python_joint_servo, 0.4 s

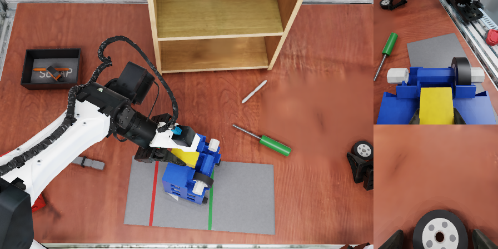R joints -48 98 22 21 -47 -46, 282 -431 14, 80 20 -56, 25 -97 0, 73. L joints -28 99 71 -50 51 77, 238 27 146, -27 -74 -62, -94 34 0, 30. Camera 22 22 855, 37 0 -93, 0 -100 0
right.servo_j([-0.834, 1.708, 0.389, 0.367, -0.823, -0.804])
right.gripper.move(0.073)
left.servo_j([-0.492, 1.736, 1.232, -0.877, 0.888, 1.336])
left.gripper.move(0.030)

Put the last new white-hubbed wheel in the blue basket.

right.servo_j([-0.834, 1.707, 0.396, 0.367, -0.823, -0.803])
right.gripper.move(0.074)
left.gripper.move(0.000)
